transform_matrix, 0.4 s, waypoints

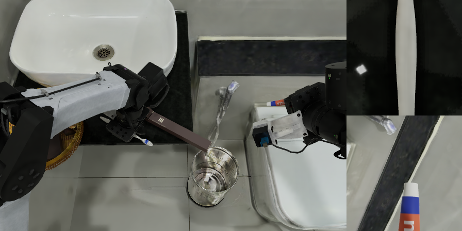R 302 -254 212, 70 7 -71, 62 42 66, 15. L 335 119 19, 11 19 -97, 86 -51 0, 9. Camera 0 -2 701, 49 -1 -87, 0 -100 1
right matrix: -0.343 0.624 0.702 0.302 0.907 0.415 0.074 -0.254 -0.245 0.662 -0.708 0.212; gripper: 0.015
left matrix: 0.495 0.861 0.115 0.335 0.839 -0.508 0.194 0.119 0.225 0.000 -0.974 0.019; gripper: 0.009

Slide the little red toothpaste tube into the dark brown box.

right matrix: -0.332 0.631 0.701 0.301 0.913 0.402 0.071 -0.254 -0.237 0.663 -0.710 0.213; gripper: 0.012
left matrix: 0.490 0.864 0.117 0.335 0.841 -0.504 0.195 0.118 0.227 0.003 -0.974 0.019; gripper: 0.006
